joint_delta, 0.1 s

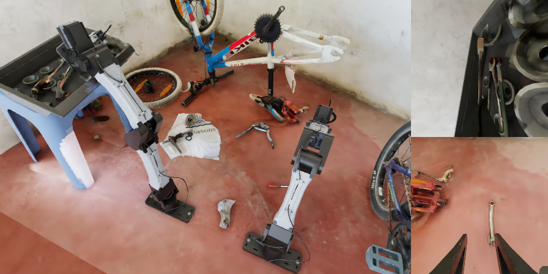R joints -2 128 96 -11 4 7, 597 -242 80, 72 -9 -68, -16 -99 -4, 45. L joints 79 101 149 -67 13 74, 120 609 518, 40 86 -32, 19 -42 -89, 4. Camera -431 -162 983, 62 30 -72, 43 -90 -1

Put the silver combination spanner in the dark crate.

R486536526485513487500 L509509498493486520496
